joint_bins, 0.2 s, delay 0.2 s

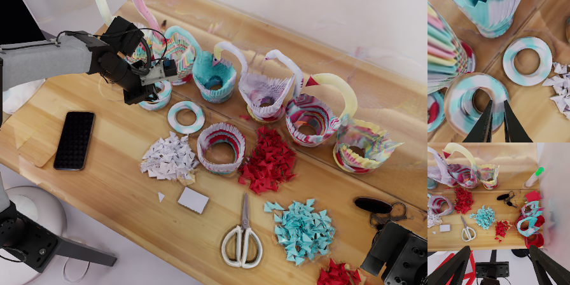R joints -14 78 99 -85 -6 -11, 275 -360 320, 46 -1 -89, -3 -100 0, 92. L joints -5 119 82 -34 17 42, 450 220 44, 29 -32 -90, -76 -64 -2, 18. Camera 112 -144 778, 36 20 -91, 48 -88 0

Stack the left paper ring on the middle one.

128 128 128 128 128 128 255 128 129 130 127 128 128 39
